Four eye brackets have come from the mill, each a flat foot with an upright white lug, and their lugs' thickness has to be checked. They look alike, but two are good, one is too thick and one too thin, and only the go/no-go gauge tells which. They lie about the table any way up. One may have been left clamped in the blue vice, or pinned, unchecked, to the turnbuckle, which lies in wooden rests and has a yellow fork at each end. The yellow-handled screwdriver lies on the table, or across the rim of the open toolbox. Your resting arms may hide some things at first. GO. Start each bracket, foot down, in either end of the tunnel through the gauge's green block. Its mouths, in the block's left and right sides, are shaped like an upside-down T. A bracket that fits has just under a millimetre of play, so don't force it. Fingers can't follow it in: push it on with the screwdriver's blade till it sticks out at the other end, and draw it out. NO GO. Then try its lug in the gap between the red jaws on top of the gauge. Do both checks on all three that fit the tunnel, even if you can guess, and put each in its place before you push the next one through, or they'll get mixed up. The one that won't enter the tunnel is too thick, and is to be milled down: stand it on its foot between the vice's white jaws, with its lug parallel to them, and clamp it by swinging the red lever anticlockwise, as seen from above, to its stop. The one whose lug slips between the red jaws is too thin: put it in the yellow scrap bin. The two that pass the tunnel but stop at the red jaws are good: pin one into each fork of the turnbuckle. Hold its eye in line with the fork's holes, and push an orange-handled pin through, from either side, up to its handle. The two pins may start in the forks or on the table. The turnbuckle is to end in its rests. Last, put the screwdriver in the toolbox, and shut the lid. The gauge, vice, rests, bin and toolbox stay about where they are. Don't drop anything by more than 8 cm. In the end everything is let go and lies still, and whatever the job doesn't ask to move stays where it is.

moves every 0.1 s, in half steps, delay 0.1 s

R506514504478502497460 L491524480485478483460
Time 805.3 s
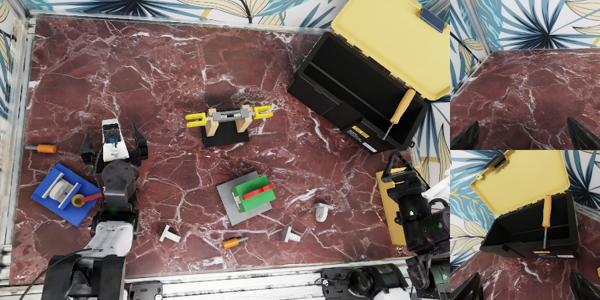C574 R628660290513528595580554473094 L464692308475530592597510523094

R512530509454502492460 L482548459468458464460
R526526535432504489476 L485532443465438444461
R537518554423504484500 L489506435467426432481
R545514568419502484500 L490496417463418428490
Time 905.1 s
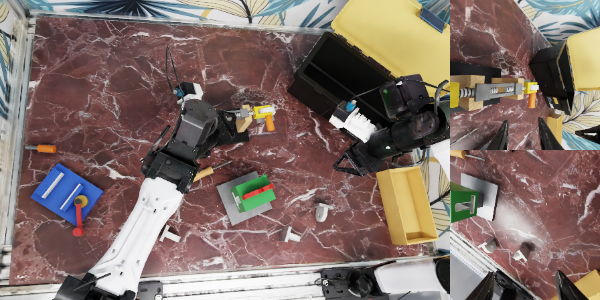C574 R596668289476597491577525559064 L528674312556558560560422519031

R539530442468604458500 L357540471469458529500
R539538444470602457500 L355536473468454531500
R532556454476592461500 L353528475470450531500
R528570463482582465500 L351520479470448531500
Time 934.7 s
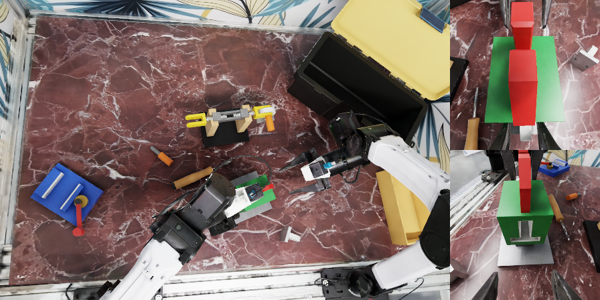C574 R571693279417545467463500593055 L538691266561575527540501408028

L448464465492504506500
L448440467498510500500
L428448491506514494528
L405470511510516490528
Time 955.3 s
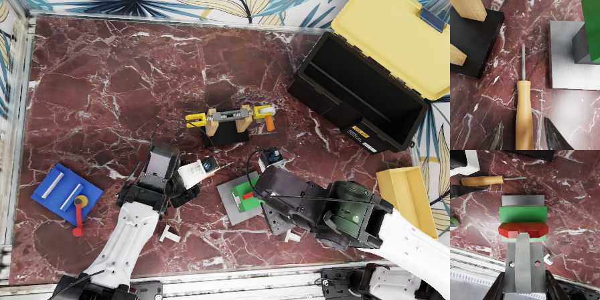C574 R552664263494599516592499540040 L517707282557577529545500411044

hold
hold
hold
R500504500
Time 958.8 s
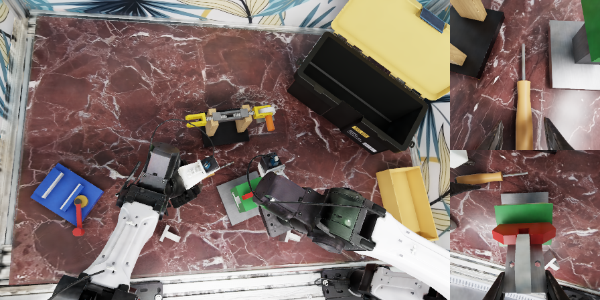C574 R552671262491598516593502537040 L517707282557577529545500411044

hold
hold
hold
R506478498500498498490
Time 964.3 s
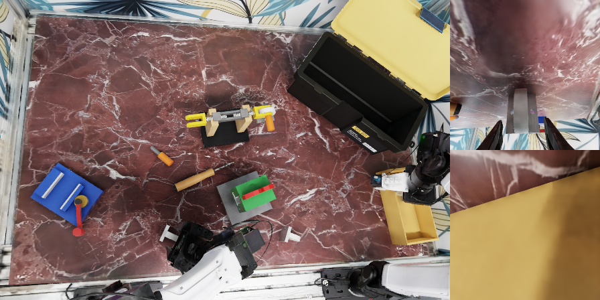C574 R669704277547587487521503598040 L502707245452585521458499409044

R502504506 L500508508
R502504504 L496506506
R500504502 L494506506
L494506506
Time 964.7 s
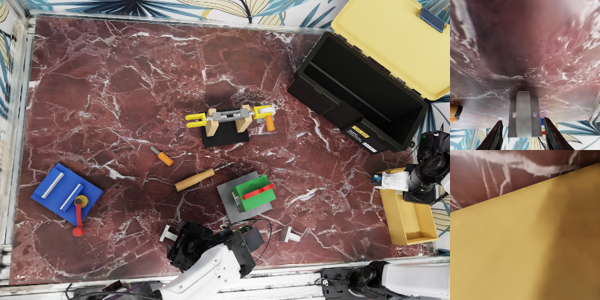C574 R669705278547587488521502598040 L502707245453586522458500409044

L496504504
hold
hold
hold
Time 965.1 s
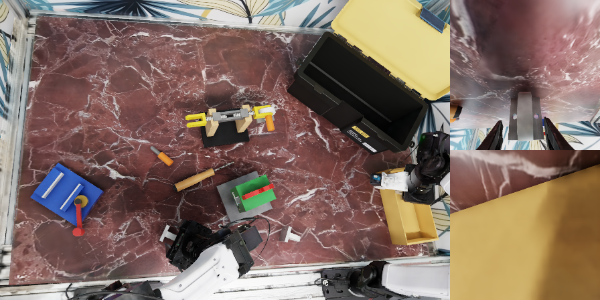C574 R669705278548587489521501598040 L502708246453586522458501409044

hold
R500500500500500502514 L498500500500500500460
R500500500500500502512 L498500500500500500460
R500500500500500502511 L500500500500500500478
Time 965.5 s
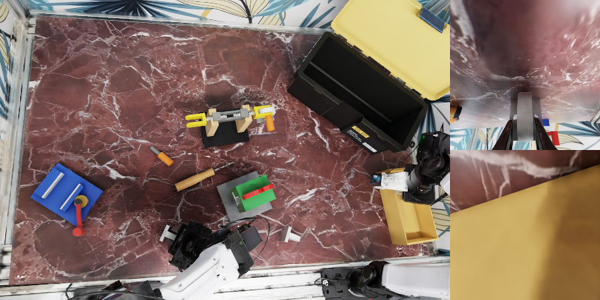C574 R669705278548587489521501598045 L502708246453586522458501409018

L500498500500500500488
L500498500500500500488
L500498500500500500488
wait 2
R496480496498500502500
R494460490494500504500
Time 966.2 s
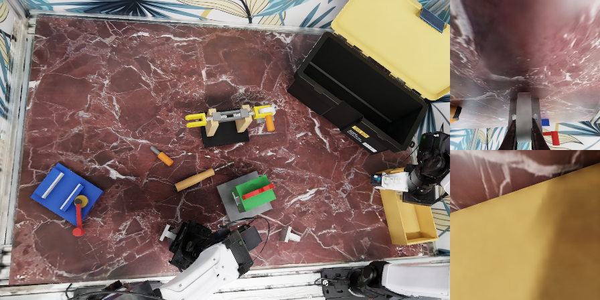C574 R669705277547587488521502598051 L502708246453585522458501409014

R495440488494500502500 L496478498
R494428490 L490456496498500504490
R487420481498500506500 L500434494497494488490
R479418477495500512500 L512422493495488470490
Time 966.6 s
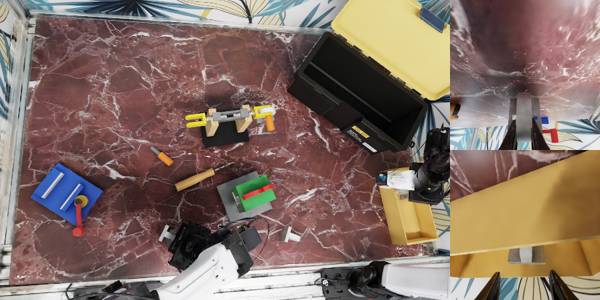C574 R669698277546588486521504598051 L501706246453585522458500409014

R444416465501506524513 L530424495493480438490
R410416454504510534513 L542430496488474415490
R373430444510514539508 L558446507489472397490
R351446443514516539500 L577456520494474384490
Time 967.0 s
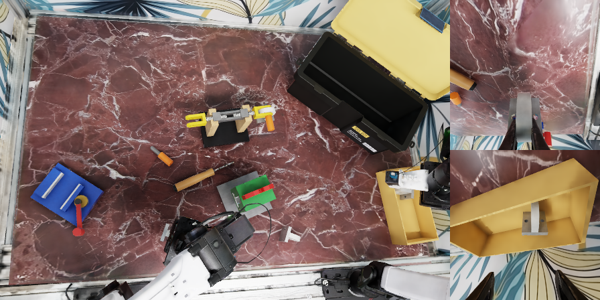C574 R663686274538592488522503597063 L503694247478596518473511404014

R337468440514518539500 L587468530500478380490
R337482436512522539500 L590474534502482378490
R337496430508526538500 L592468545508482378490
R337500430506528536500 L595458559516478377490
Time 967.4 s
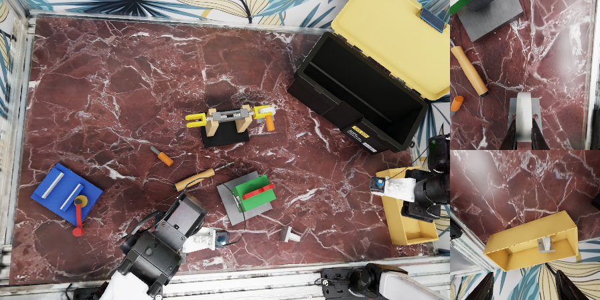C574 R639679268522598497523498597064 L507692250525595517503517401014

R339504430506528536500 L593454565518474383490
R343506430504530536500 L591452568517470389490
R341510440508530538500 L595446567519474403490
R336512452512530541500 L599436567524480413490
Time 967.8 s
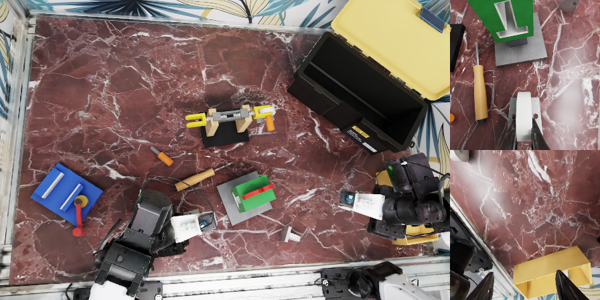C574 R614680259506600501526497597064 L514696256560575528531510405014

R332520462514526547500 L591438554521490435490
R327524468516524551500 L584448540516498453490
R353536475512518547500 L569454531512502469490
R375544482510512543500 L559462523509502478490
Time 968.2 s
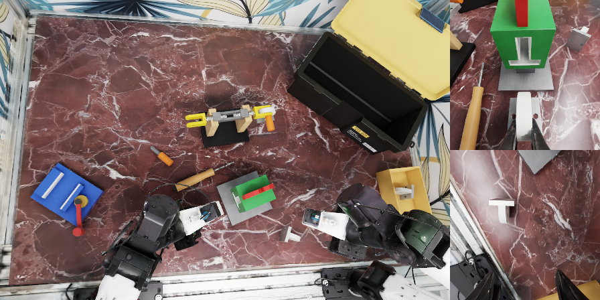C574 R591684250490599506527497596064 L523697260573560533540502408014

R420546488505512530500 L541462524511502485490
R452544492501510520500 L531458524515500485490
R468524496501508516500 L525452525517500485490
R474510501501506514500 L525450525519502485490
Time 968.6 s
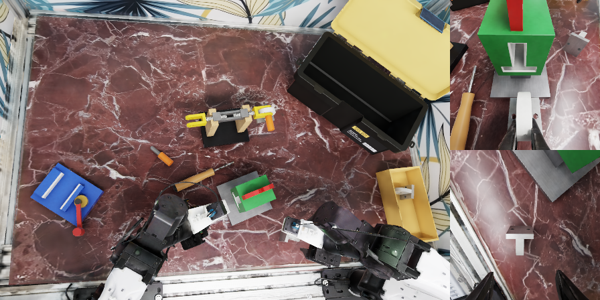C574 R582693247482598507530498595064 L527699260573560532541499409014

R476500501501504512500 L525452521517504485490
R478496501501504512500 L525452521517504485490
R482498497500502510500 L523454519517504487490
R484498497500502508500 L519460515515504489490
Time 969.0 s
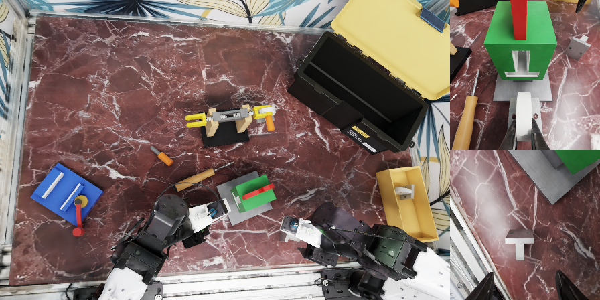C574 R581694247480598508532499595064 L528697261574558534541500409014

R488498497500502506500 L513472511510504490490
R492498498 L508484504506502494490
R496498500 L504492502
hold
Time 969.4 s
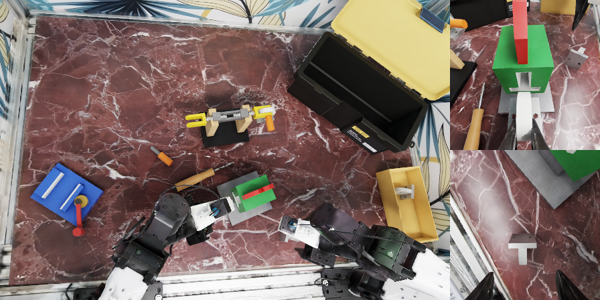C574 R579694247477597508532500595064 L530693263577553535540503408014

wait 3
L504498500498500498490
L510496504498500494490
L514496505498500494490
L516500507496500494490
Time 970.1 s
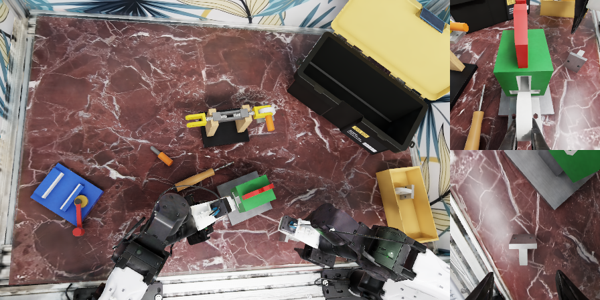C574 R579694247477597508533500595064 L530692263578551535540503408014

L512504505
L508502504
L504502502
L502502502
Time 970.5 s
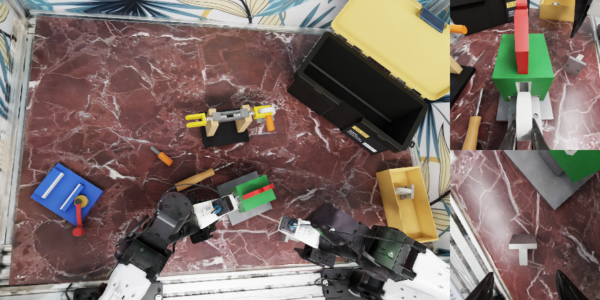C574 R579694247477597508533500595064 L532692264579550535540501408014

L500504502
L500504502
L500504502
hold
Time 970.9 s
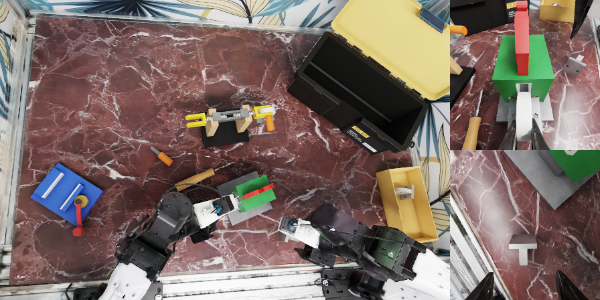C574 R579694247477597508533500595064 L532692264579550535540501408014

hold
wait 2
L500498502502498500490
L502496504
L504494504
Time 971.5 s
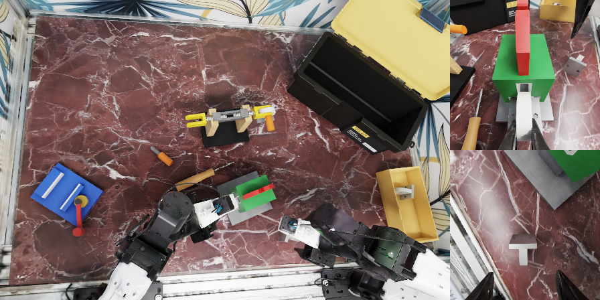C574 R579694247477597508533500595064 L532692264579550535540500408014

L506492506
L512492509
L515492511
L516492509
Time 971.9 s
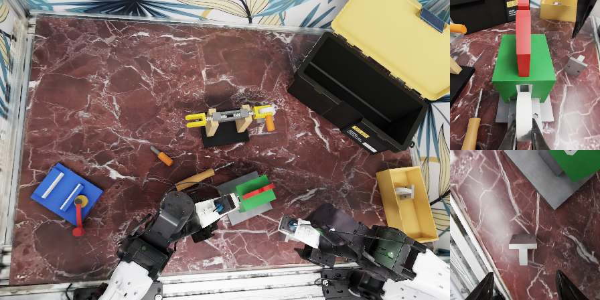C574 R579694247477597508533500595064 L533692264579551535540500408014

L500500500500500500490
L500500500
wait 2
R486514503502500504500 L481508475496508502490
R476530509502502508500 L462516450490516502490
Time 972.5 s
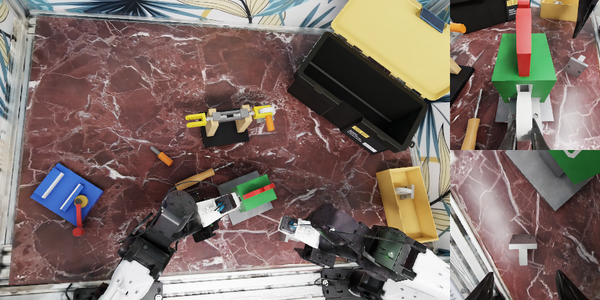C574 R579694247477597508533500595064 L533692264579551534540500408014

R474544507500502506500 L434518425490530498490
R480560501 L412528406490538496490
R484560495 L395548427498538498490
R486554495496502502500 L392560449506538496490
